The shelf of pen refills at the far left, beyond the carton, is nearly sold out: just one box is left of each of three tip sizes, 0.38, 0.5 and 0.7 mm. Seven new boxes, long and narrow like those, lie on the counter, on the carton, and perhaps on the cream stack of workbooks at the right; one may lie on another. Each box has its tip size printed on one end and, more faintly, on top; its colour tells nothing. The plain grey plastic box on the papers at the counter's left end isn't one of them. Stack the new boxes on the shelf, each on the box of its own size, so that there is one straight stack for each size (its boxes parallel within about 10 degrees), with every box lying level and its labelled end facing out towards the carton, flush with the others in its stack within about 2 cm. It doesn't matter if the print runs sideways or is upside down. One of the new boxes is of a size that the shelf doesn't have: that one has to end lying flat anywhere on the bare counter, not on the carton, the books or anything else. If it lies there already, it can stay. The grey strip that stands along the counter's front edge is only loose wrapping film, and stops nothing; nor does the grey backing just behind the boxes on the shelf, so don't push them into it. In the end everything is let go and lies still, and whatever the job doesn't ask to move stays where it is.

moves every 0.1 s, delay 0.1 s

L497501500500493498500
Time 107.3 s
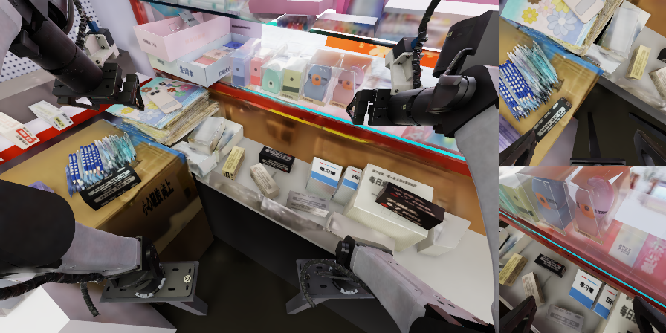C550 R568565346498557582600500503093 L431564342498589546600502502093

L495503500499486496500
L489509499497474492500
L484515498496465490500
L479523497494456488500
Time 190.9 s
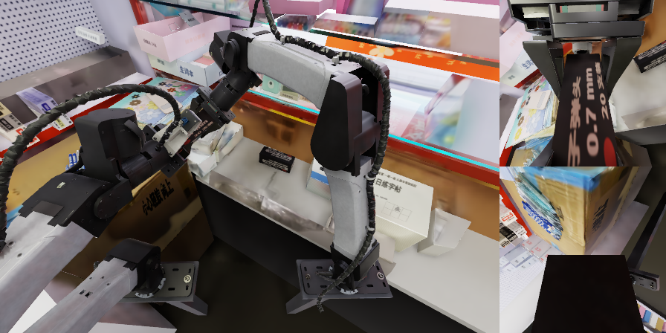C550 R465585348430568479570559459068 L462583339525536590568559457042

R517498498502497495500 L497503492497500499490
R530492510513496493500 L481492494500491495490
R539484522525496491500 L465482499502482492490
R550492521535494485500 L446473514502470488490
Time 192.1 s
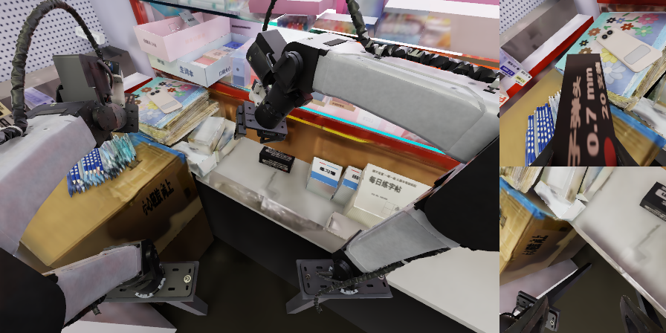C550 R504589341465588533593527525069 L410580361456551574590527535041

R542516497527492477500 L409471528520459491490
R528510504519496483500 L409475524521461494490
R518508507513498487500 L408477522520463496490
R510505510508500490500 L419479518518469498490
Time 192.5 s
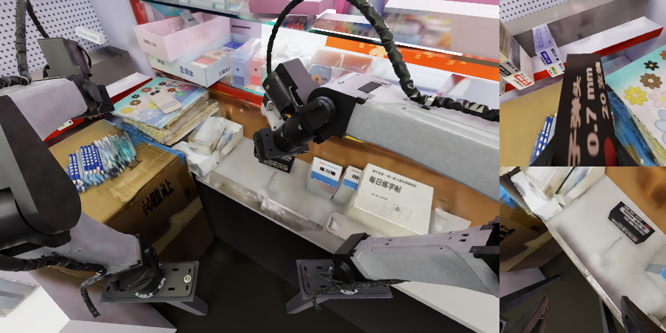C550 R514593337474584548593508536069 L382581371435550557570512570041

R507505509506500492500 L429481514516474500490
R506504508504501493500 L452480508513483502490
R506504507504501494500 L469478504510489504490
R506505506503501494500 L483477501507493504490
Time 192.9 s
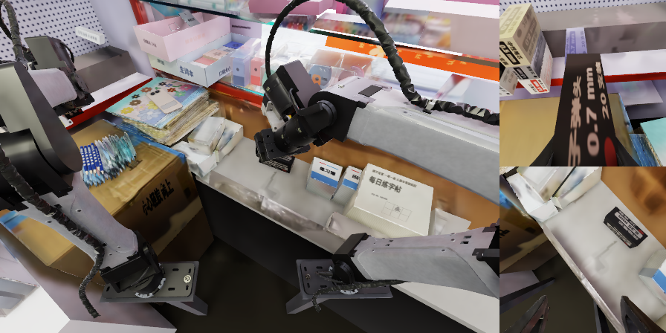C550 R514593338476583550593505537069 L366583375426548546554503584041

R505505506503501495500 L488475501506496505490
R504504505502501495500 L489476500505497505490
R503503503501501497500 L491480500504497505490
R502503502 L491480499504497505490
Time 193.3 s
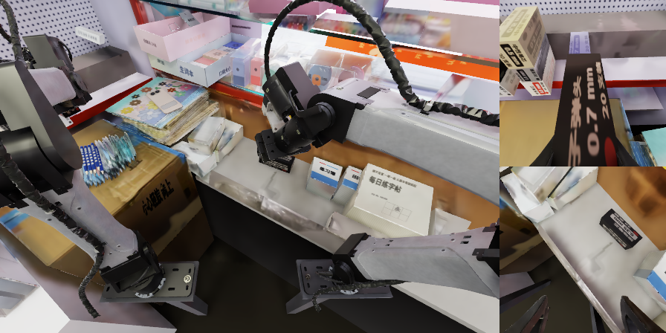C550 R516593339479583552593501536069 L365582375425547546553502585041

R501502501 L491480499503498504490
R500502500 L492482500503498504490
L494487500502499503490
L497495499
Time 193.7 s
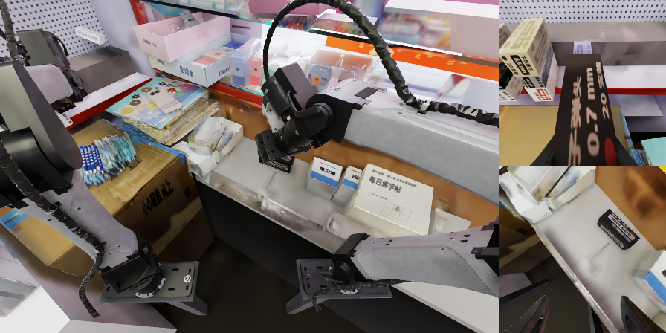C550 R516594340480583552593500536069 L363577375422542546551500586041

hold
hold
hold
hold
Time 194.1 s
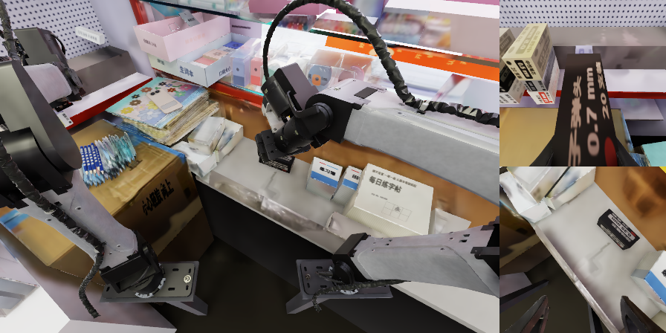C550 R516594340480583552593500536069 L362577375422542546551500586041

hold
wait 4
L496503505499502499490
L491504510498504499490
L472506521497503498490
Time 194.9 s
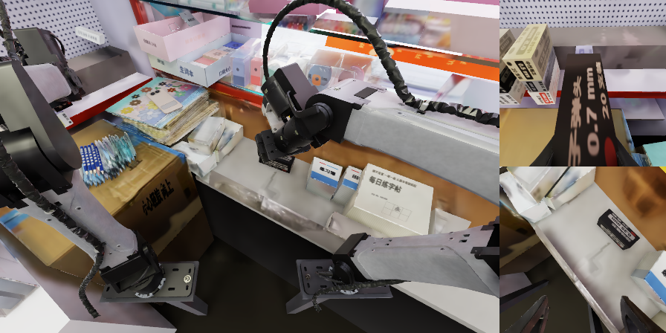C550 R516594340480583552593500536069 L361576375422542546551501586041

L456509530497503497490
L444508536497502498490
L441510535498502498490
L447506534500503500490
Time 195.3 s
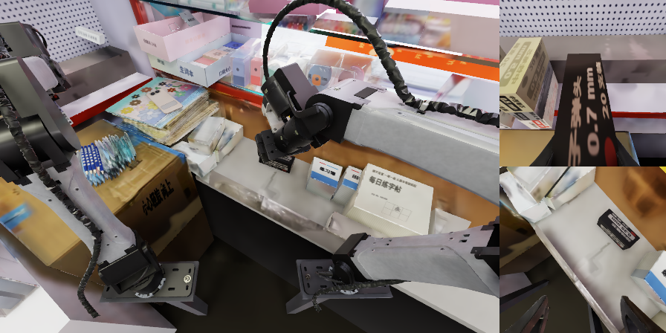C550 R516594340480583552593500536069 L342577386421542545550502587041

L453503533502503501490
L471511523501503500490
L486520515499503498490
L500524507497503497490
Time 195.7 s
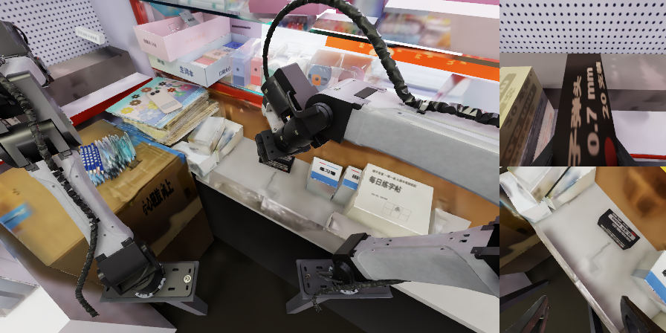C550 R516594340480583552593500536069 L328578393420538546549500587041

L503520506497503497490
L503515505498503497490
L503514505498503497490
L503514505498502497490
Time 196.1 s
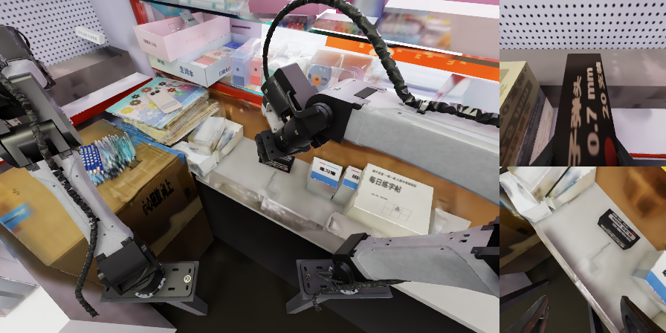C550 R516594340480583552593500536069 L328579393420539546550501587041

L503514504498502498490
L502512504499502498525
L502511505500501499525
L505508501501500499519
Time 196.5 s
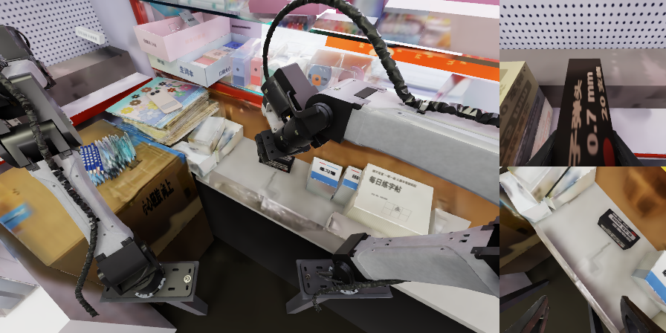C550 R516594340480583552593500536069 L328579393420538546550500586064

L509507497501499499500
L531508483498499497500
L551499471498499497500
L567478462
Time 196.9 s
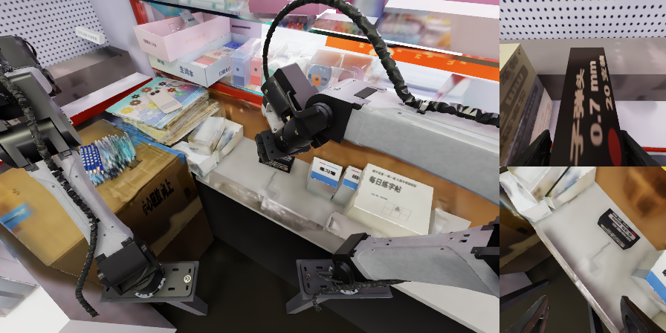C550 R516594340480583552593500536069 L333588388422545543550504587066

L574459464505500502500
L566459468506500503500
L556472470504500502500
L536490478
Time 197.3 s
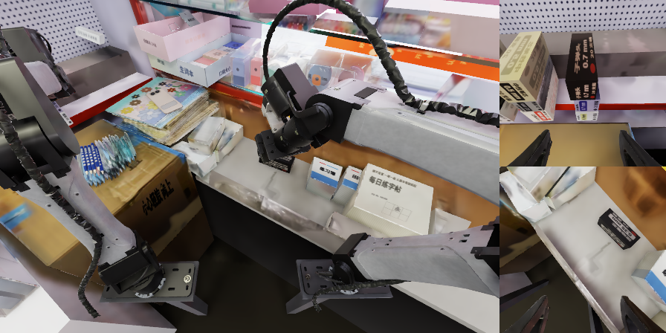C550 R516594340480583552593500536069 L356574378422540548553502585066

L523503485
L511508491499498498500
L508508493499498497500
L507505494
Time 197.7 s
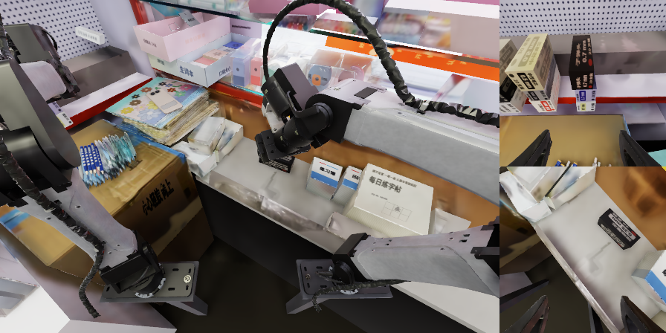C550 R516594340480583552593500536069 L360574376421540547552502585066

L507503495
L507503495
L507503495
L506503495
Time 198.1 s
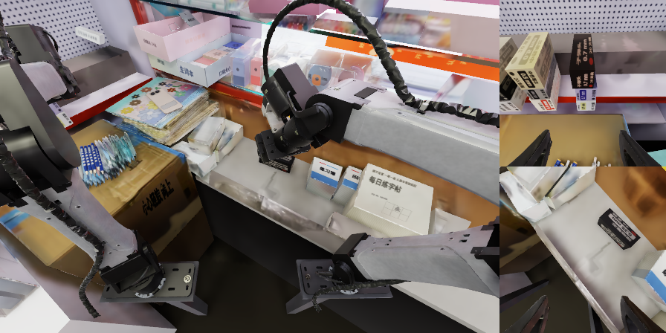C550 R516594340480583552593500536069 L360574375421540547551501586066

L505503496
L502504497
L501504498
L501503500
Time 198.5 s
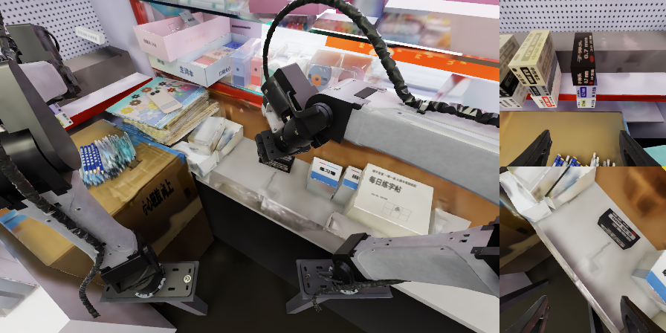C550 R516594340480583552593500536069 L361575374421541546551501586066

L500501500
hold
hold
hold
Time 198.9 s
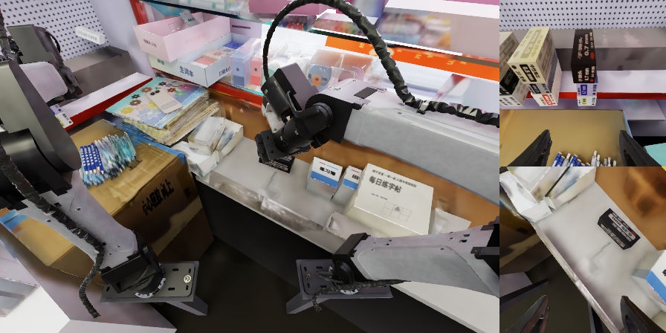C550 R516594340480583552593500536069 L361575374422542546551501586066

hold
hold
hold
hold
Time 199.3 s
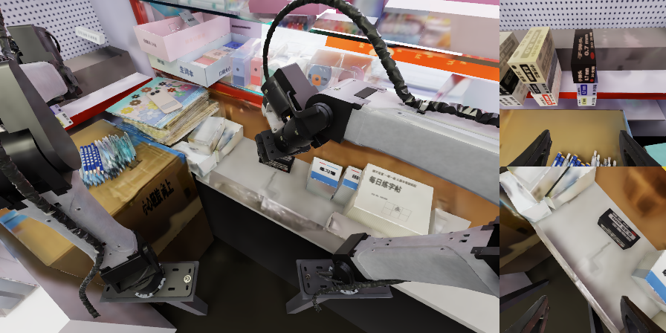C550 R516594340480583552593500536069 L361575374422542546551501586066

hold
hold
hold
hold
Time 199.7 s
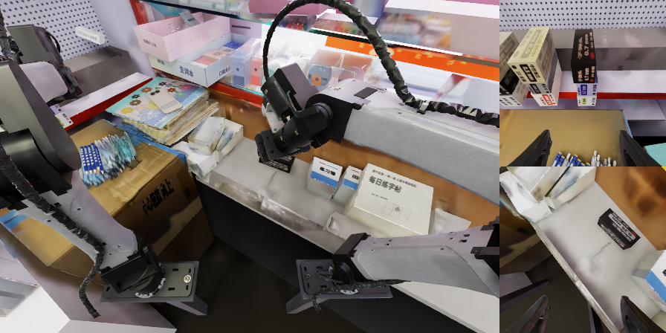C550 R516594340480583552593500536069 L361575374422542546551501586066

hold
hold
hold
hold
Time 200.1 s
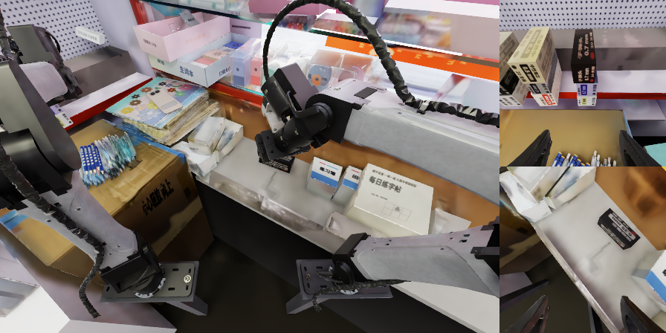C550 R516594340480583552593500536069 L361575374422542546551501586066

done
